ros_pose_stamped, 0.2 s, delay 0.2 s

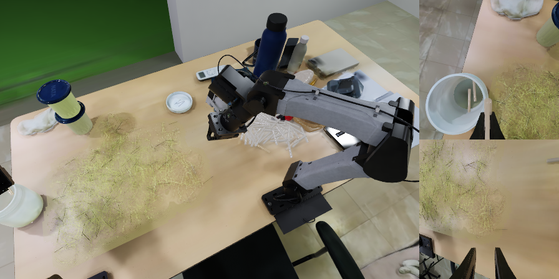R 214 -162 181, 24 41 -88, 0 -91 -42, 24. L 315 399 188, 56 12 -82, 25 -97 3, 7. Camera -107 -8 742, 48 -21 -85, -42 -91 -1
right_pose: {position: {x: 0.2135, y: -0.1621, z: 0.1809}, orientation: {x: -0.969, y: 0.025, z: -0.121, w: 0.213}}
right_gripper: {position: 0.0235}
left_pose: {position: {x: 0.3145, y: 0.3987, z: 0.1881}, orientation: {x: -0.946, y: -0.125, z: -0.299, w: 0.025}}
left_gripper: {position: 0.0069}

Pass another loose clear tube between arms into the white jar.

right_pose: {position: {x: 0.2135, y: -0.1621, z: 0.1809}, orientation: {x: -0.969, y: 0.025, z: -0.120, w: 0.213}}
right_gripper: {position: 0.0240}
left_pose: {position: {x: 0.3211, y: 0.4324, z: 0.1748}, orientation: {x: -0.949, y: -0.114, z: -0.292, w: 0.034}}
left_gripper: {position: 0.0000}
